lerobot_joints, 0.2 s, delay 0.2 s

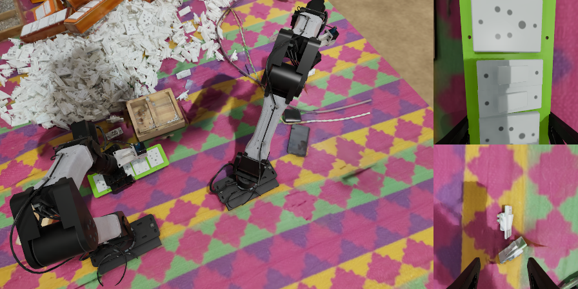R joints -51 119 96 -49 12 39, 272 -587 87, 3 -37 -93, -100 3 -5, 53. L joints -7 76 35 -43 18 81, 193 122 29, 5 -32 -95, -100 -2 -4, 80. Camera -197 4 864, 38 -19 -91, -45 -90 1
{"right_j1.pos": -50.6, "right_j2.pos": 119.0, "right_j3.pos": 95.8, "right_j4.pos": -48.7, "right_j5.pos": 12.1, "right_j6.pos": 39.3, "right_grip.pos": 56, "left_j1.pos": -7.4, "left_j2.pos": 76.4, "left_j3.pos": 34.5, "left_j4.pos": -42.8, "left_j5.pos": 18.1, "left_j6.pos": 80.8, "left_grip.pos": 85}

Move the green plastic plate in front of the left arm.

{"right_j1.pos": -50.1, "right_j2.pos": 121.2, "right_j3.pos": 95.7, "right_j4.pos": -46.3, "right_j5.pos": 15.5, "right_j6.pos": 40.0, "right_grip.pos": 57, "left_j1.pos": -7.1, "left_j2.pos": 76.7, "left_j3.pos": 34.3, "left_j4.pos": -43.1, "left_j5.pos": 19.8, "left_j6.pos": 81.1, "left_grip.pos": 70}
